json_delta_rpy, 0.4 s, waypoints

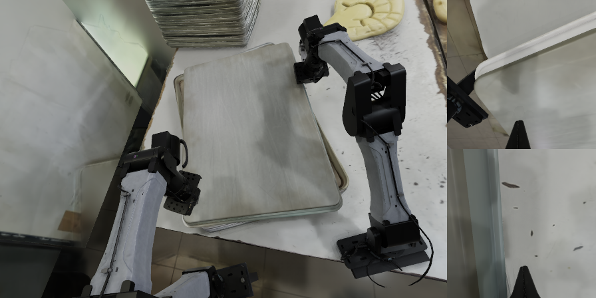R 555 -257 73, 32 0 -95, -16 -99 -6, 0. L 214 205 145, -3 0 -100, 85 -53 -3, 0. Camera 1 22 732, 50 10 -86, -22 -95 -24

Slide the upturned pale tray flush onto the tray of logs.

{"left": {"position": {"x": -69.6, "y": -71.4, "z": -4.4}, "rotation": {"roll": -0.5, "pitch": -1.1, "yaw": -11.7}}}
